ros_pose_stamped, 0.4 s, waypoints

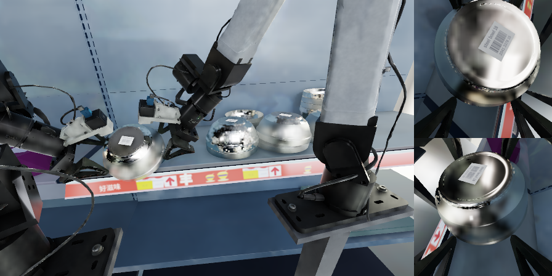R 260 58 50, 24 68 -70, 90 11 42, 92. L 243 209 40, 42 -60 -68, -89 -15 -42, 91. Camera -171 20 244, 90 -16 -41, -20 -98 -5
right_pose: {position: {x: 0.2596, y: 0.0580, z: 0.0504}, orientation: {x: -0.552, y: -0.737, z: -0.373, w: 0.115}}
right_gripper: {position: 0.0920}
left_pose: {position: {x: 0.2432, y: 0.2090, z: 0.0405}, orientation: {x: 0.646, y: -0.650, z: 0.395, w: 0.069}}
left_gripper: {position: 0.0908}

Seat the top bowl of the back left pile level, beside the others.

right_pose: {position: {x: 0.2584, y: 0.0569, z: 0.0509}, orientation: {x: -0.542, y: -0.743, z: -0.379, w: 0.103}}
right_gripper: {position: 0.0918}
left_pose: {position: {x: 0.2433, y: 0.2116, z: 0.0383}, orientation: {x: 0.641, y: -0.657, z: 0.391, w: 0.059}}
left_gripper: {position: 0.0920}
